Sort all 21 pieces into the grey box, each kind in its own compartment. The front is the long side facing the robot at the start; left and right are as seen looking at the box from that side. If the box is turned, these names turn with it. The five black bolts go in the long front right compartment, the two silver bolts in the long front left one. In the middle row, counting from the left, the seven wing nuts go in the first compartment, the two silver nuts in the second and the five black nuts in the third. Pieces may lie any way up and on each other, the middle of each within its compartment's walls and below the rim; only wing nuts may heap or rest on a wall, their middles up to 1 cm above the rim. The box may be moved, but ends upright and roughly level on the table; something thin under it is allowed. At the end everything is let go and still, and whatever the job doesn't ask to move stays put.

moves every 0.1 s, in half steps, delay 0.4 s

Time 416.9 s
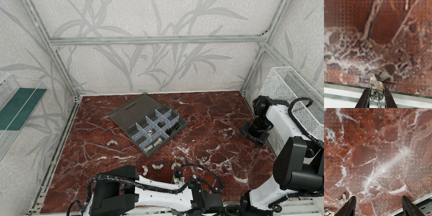C548 R599676348499600499574500432059 L518700294491596528598504517018

L445452560489532508490
L443462557487536509490
L449466555488536507490
L449466555486538505490
L464470539488530501490
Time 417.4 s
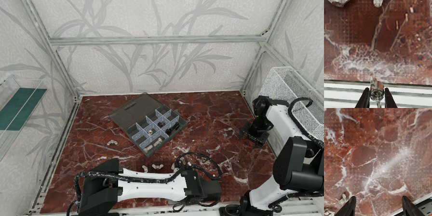C548 R599676348499600499574500432059 L514688301492596528600506506018

L465470540490532500490
L463472544490532500490
L457472554488534501490
L468472544492528499490
L469474542492530499490
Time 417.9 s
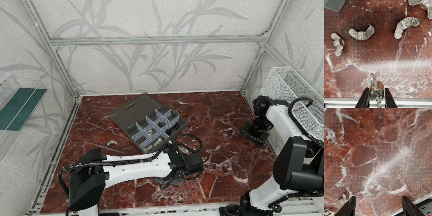C548 R599676348499600499574500432059 L503684315489597524599513490018

L469474545490532497490
L463472557490534497490
L471472549494526495490
L477468549495528494490
L480466554494532492490
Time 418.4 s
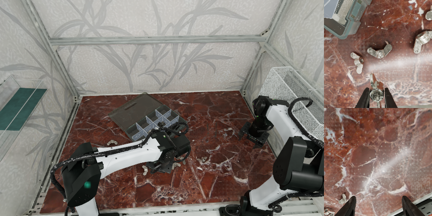C548 R599676348499600499574500432059 L495683326488597520595517475018

L477466567494534492490
L483468557497528492490
L484478556495530494490
L483486557494532495490
L478486571492534496490
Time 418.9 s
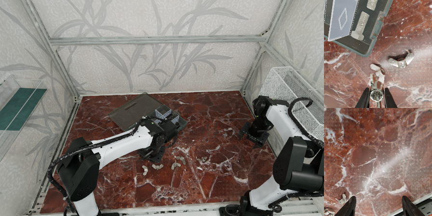C548 R599676348499600499574500432059 L485682337487598515591518461018

L482484560496528495490
L483486562496532495490
L485490563494536495490
L485490571494536495490
L485502568494536495490
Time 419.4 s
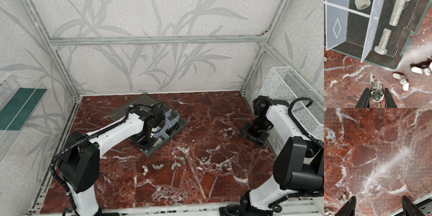C548 R599676348499600499574500432059 L476681350488599512584517449018

L491510556494538495490
L511532542497530492490
L524546537501520492490
L530544530506512491490
L530542528506506491490
